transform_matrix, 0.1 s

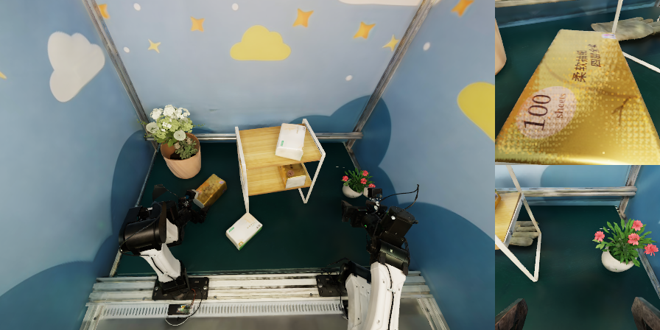R 234 -349 207, 90 -1 -43, -2 -100 0, 92. L 340 272 31, 80 -48 -36, -50 -86 2, 91. Camera -118 75 875, 63 -3 -78, -2 -100 2
right matrix: 0.429 -0.016 0.903 0.234 -0.009 -1.000 -0.014 -0.349 0.903 -0.002 -0.429 0.207; gripper: 0.092
left matrix: 0.322 -0.505 0.801 0.340 -0.169 -0.863 -0.476 0.272 0.931 0.018 -0.363 0.031; gripper: 0.091

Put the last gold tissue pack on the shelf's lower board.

right matrix: 0.429 -0.017 0.903 0.234 -0.009 -1.000 -0.014 -0.349 0.903 -0.002 -0.430 0.207; gripper: 0.091
left matrix: 0.313 -0.545 0.778 0.345 -0.185 -0.838 -0.513 0.270 0.932 0.017 -0.363 0.031; gripper: 0.087
